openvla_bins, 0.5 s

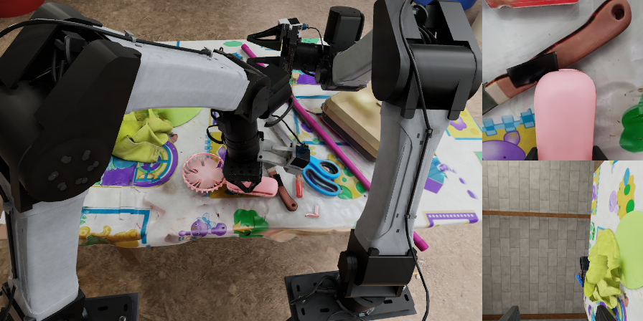R 25 -237 659, -98 -16 10, 0 55 84, 57. L 15 39 615, 10 62 78, -13 78 -61, 39. Camera 556, 6 -57 -82

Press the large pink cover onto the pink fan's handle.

128 128 128 128 128 128 156 127 127 127 128 127 129 149
